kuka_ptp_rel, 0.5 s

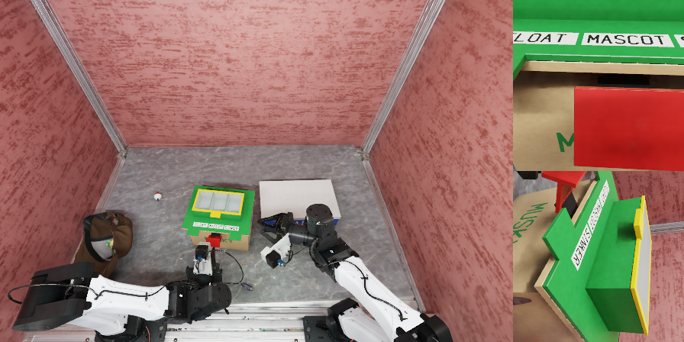R joints 23 57 30 6 -43 -93, 236 -80 200, 36 89 -29, 28 19 94, 33. L joints -80 80 26 5 -71 -48, 193 81 113, 96 -7 -25, -7 -100 0, 9. Camera -117 -56 892, 63 0 -77, 0 -100 1

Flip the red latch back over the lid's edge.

R: GRIP(31.8)
L: PTP_REL {A1 1.52, A2 -4.70, A3 7.44, A4 -20.47, A5 4.82, A6 -5.32}
L: GRIP(9.8)
